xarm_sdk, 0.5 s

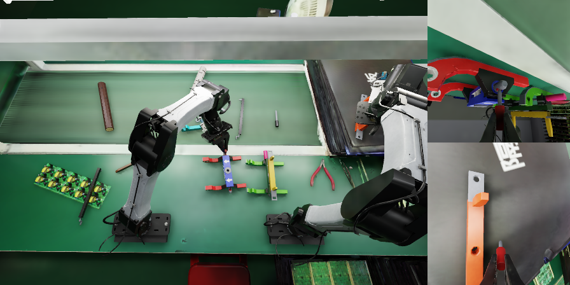R 327 -503 209, 30 -52 -80, -32 -85 43, 10. L 265 -22 78, -51 -34 -79, 60 -80 -5, 10. Camera 3 5 773, 38 2 -92, 1 -100 -2
right.set_servo_cartesian([326.9, -503.1, 209.4, 152.0, -24.6, -8.0])
right.set_gripper_position(90)
left.set_servo_cartesian([265.4, -21.8, 77.6, -176.6, 37.7, 39.3])
left.set_gripper_position(90)

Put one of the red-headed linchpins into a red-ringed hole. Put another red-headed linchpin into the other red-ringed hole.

right.set_servo_cartesian([326.7, -502.9, 208.8, 152.0, -24.5, -8.0])
right.set_gripper_position(0)
left.set_servo_cartesian([262.0, -24.8, 74.1, -176.8, 37.7, 39.1])
left.set_gripper_position(0)
